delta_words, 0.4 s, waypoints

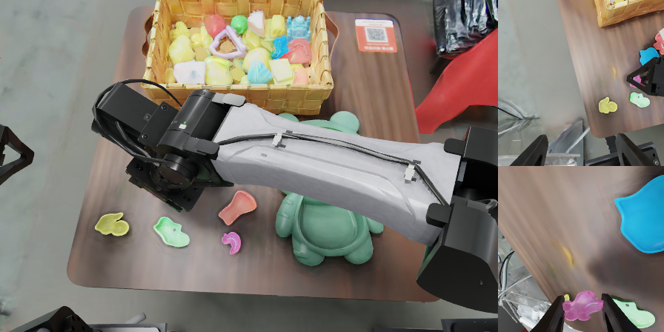R -140 519 199, -38 92 14, 81 40 -44, 38. L -287 352 179, 11 91 39, 96 1 -29, 68. Camera 573, 0 91 41, 100 0 0

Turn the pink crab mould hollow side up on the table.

R right 7 down 32 away 6 cw 2 tipright 3 open 16 L left 8 down 12 near 8 tipnear 5 ccw 2 open 2
